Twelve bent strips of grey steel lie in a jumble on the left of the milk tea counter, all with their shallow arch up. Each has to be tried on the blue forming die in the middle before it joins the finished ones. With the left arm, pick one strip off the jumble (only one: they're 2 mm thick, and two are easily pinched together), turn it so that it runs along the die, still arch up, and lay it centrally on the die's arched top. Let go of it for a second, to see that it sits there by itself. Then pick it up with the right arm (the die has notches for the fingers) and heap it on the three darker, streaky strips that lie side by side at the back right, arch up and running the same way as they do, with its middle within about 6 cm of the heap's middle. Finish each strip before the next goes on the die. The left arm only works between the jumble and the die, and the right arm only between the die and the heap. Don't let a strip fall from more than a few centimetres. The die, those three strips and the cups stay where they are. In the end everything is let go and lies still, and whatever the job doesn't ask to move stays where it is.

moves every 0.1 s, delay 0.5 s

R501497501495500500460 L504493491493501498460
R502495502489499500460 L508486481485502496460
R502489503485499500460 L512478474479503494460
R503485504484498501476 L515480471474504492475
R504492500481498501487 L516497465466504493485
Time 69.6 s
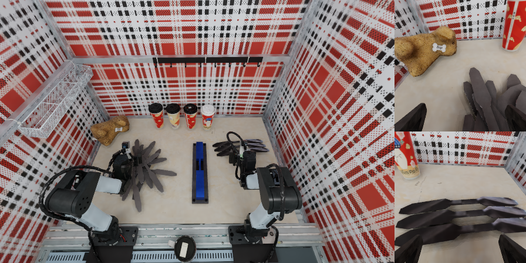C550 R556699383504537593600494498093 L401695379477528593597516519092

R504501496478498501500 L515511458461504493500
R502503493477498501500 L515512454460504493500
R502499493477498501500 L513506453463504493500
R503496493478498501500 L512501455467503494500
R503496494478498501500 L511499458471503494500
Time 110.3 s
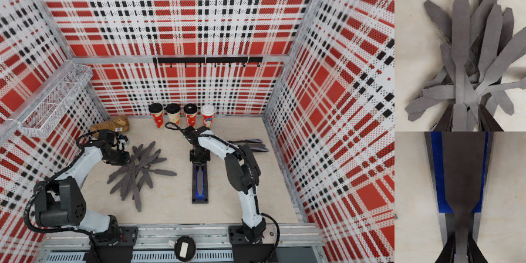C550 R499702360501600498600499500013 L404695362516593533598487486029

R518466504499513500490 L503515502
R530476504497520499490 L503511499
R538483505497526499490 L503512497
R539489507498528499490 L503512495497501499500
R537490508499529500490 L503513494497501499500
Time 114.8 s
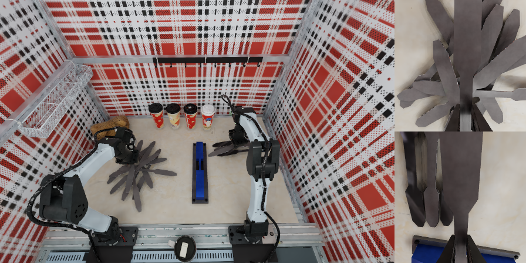C550 R548693383500600498528499404014 L412694362500596528600500500014

R525514525500508501490 L536492500
R526517527501509501490 L538494499
R522517526501509501490 L535498498498496501490
R519518526501509501490 L535502497496496502490
R514522523501507501490 L535504497496496502490
R510526519500505500490 L534504497497495503490
R504521514501503500490 L535505497497495503490
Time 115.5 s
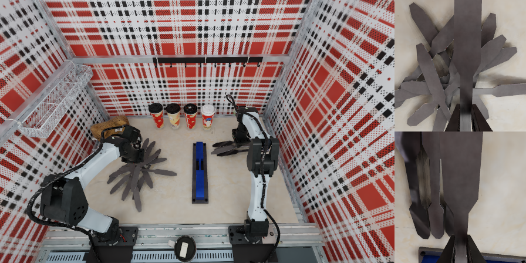C550 R556699389499600497520497402014 L424690362503595531600499496014

R501516514503501500490 L537506497497495503490
R500510513504501500490 L534507498497495503490
R500504511504501500490 L534508497497495503490
R500503508503501500490 L534508497498496504490
R500501507 L534508497498496504490
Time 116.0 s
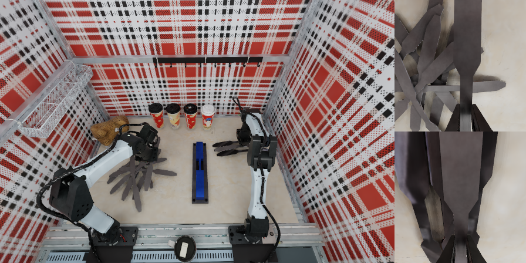C550 R561710396498600493512494401014 L441687361503595531600499496014

R500501507 L535509497498496504490
R500501507 L534510497498496505490
R500501507 L533511497498496505490
R500501507 L533511496498496505490
R500501506 L533512496498496505490
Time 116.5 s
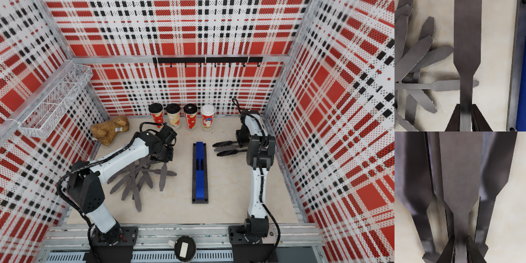C550 R561712397498600495511495401014 L459686360503595531600498496014

R500501505 L531511497498496506490
R500500503501499500521 L531514497498497506490
R500500502501499500521 L530516497497497507490
R500500501500499500517 L528523498497497507490
R500500497 L527529499497497507490
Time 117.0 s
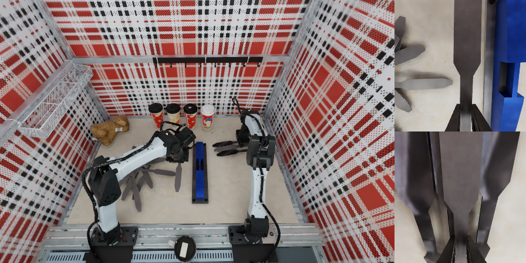C550 R561712398498600496510496401014 L477685359503595531600498497014

R500500496 L519538500497497507490
R500499495 L513543503498497507490
R500499496 L505542504498498507490
R500499496 L502537507499498506490
R500499496 L500526507500499504490
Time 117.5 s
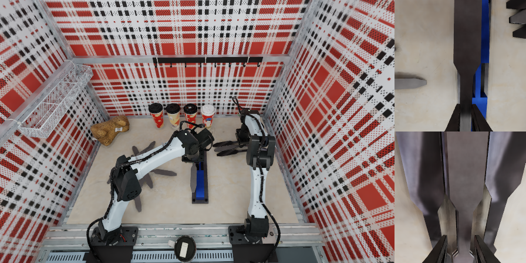C550 R561712400498600498510499401033 L495687359504595532600497498014

R500499497 L499518506501499503490
L498514504501499503490
L496515503500499504490
L494515502500499505490
L494515502499499505490
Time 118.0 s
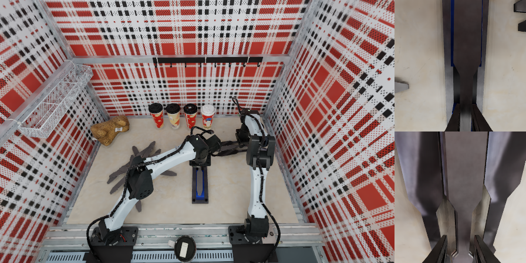C550 R561712400498600497511498401033 L499697359499596529600501499014

R500489500501500500505 L494515501499499505490
R500478500501500500505 L495514500499500504490
R499467500502495500500 L496508500
R498460499502490500500 L497502500
R493461492501484500500 L498500499499500501526
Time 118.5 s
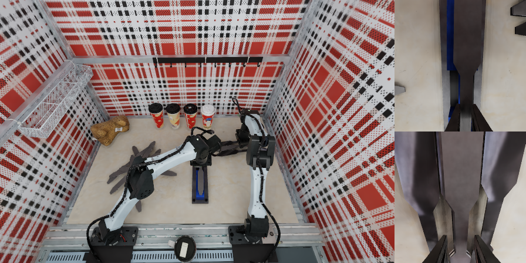C550 R561712399498600497511497401033 L500697360500595530600500499014

R489462488500481500500 L499499499499500501526
R482466482500479499500 L498486499499500500520
R476462482502478499500 L497473499
R467463479503476499500 L487466497500498499500
R463467477502475500500 L475467492500497499500
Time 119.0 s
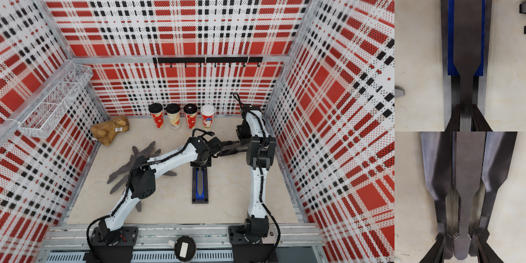C550 R561701401498600500518501402037 L500701361497595530600503500018

R474477482501482500500 L473477491
R475484483501483500500 L467475493501496498491
R474488481501482500500 L465475496503496496491
R469488478502480500500 L458481493503495496494
R463484482505478500500 L460482496505495494500
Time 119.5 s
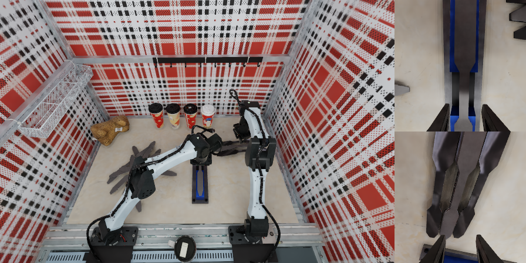C550 R553693394498600498543498410037 L498695360497595530600503500038

R463484484507477501500 L463485497506495492500
R465485485507478501500 L464488498506495492500
R467487485507478501500 L465490499506496492500
R466488485507479501500 L465491499506496493500
R466489485506479501500 L464492498506496493500
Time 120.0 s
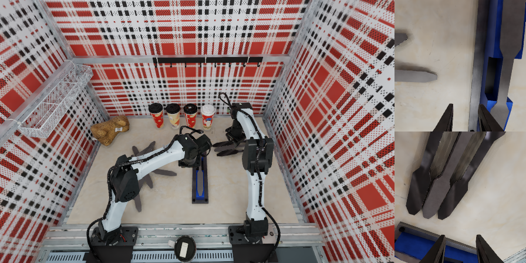C550 R543692384499600491563494422037 L481691355493595529600506505029

R466488484506479501500 L464492497505497494500
R466488484506478501500 L464493497505498494500
R467489483506478502500 L464493497505498494500
R467489483507478502500 L464495495505498494500
R467489482507479502500 L464496495505499494500
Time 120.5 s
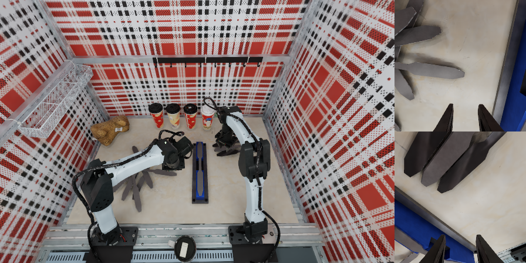C550 R531690377500600492580495440037 L465691352494595532599502513029

R466492483506479502500 L464497494504499494500
R466494484506479502500 L464499494504499494500
R470496487506481502500 L471499495503500494500
R473500489506483502500 L471501494503501494500
R475502491506484502500 L471501494503501494500
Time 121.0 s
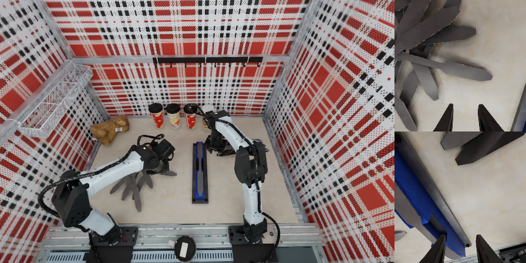C550 R516690368501600493594496467037 L446691349494593536598498521029

R478503494506486502500 L472502494503501494500
R482506498506490502500 L476501495503502494500
R487508501506493502500 L482501497503503494500
R490509503505496502500 L486502497503504495500
R492506503505498502500 L493500499503504495500
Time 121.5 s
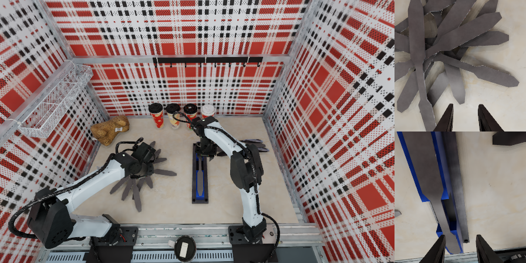C550 R505692361502600493600497491037 L428693346494592538596495528029

R492506504505498502500 L496499500503504496500
R493508504505498502500 L497499501503504496500
R493508504504499501500 L496499500503504496500
R493507504504499501500 L497499500503503495500
R493507504504499501500 L498498501503503495500
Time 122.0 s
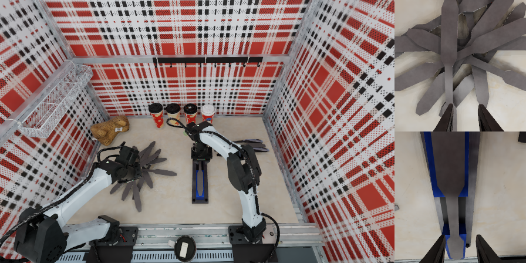C550 R501696359502600494600498499037 L417695343494592539595492532029

R494509503503499501500 L499498501503503496500
R495511502 L498498501503504496500
R495509502 L500498501503504496500
R496508502 L503497502503504496500
R496506502 L506497503503504496500
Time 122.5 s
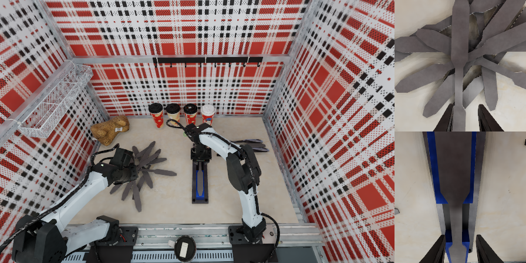C550 R500698360501600496600499499037 L413696342495592540594491532029

R496506501 L506497503503504496500
R496505501 L506497503503503496500
R497505500 L506497502503503496500
R497504500 L505496502503502497500
R498503500 L503497502502502498500
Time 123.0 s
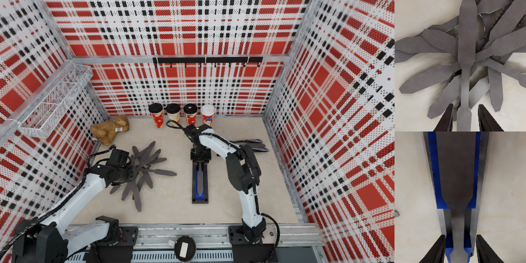C550 R500700360500600497600500499037 L411697342495592540594491532029

R498501501 L502499501
hold
hold
hold
hold
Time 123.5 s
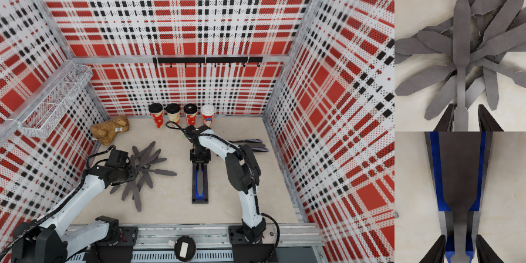C550 R499701360500600498600500500037 L412696342499590543595487530029

R501500499500500500463 L499511500500499500500
R501500500500500500463 L499521501499499499500
R500500500500500500485 L499530501499499498500
R500500500500500500488 L500532504
R501487500500500500487 L501527506
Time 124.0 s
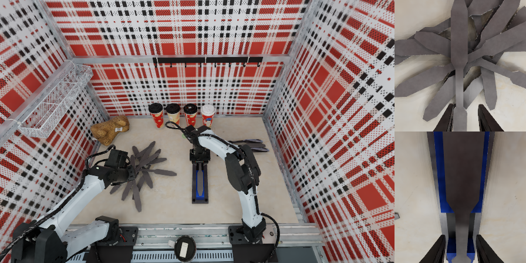C550 R499701361500600499600500500037 L412696342500590543595486529029

R502475500500500500487 L502521507503500498500
R510466504500507500490 L502510509503499498500
R518462509500513500490 L501503508503499499500
R529470511500520500490 L501500507
R538477512499526500490 L500500504
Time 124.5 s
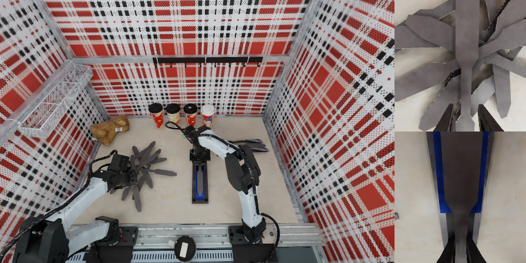C550 R499701360500600498600500500014 L412708340500592539594487530029

R541484512499529500490
R539485512501529500490
R536486513502529501490
R536487512502529501490
R537488513502529501490
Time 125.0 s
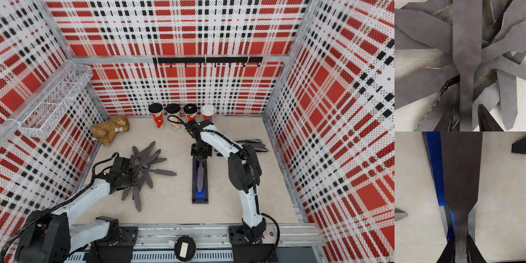C550 R504694364501600498599499486014 L412710342502591542594484530029

R538488513503530501490
R537489513503530501490 L500500500500500500471
R536489514503529501490 L500500500500500500471
R535489515503529501490 L500500500500500500488
R535490516503529500490 L500500500500500500488
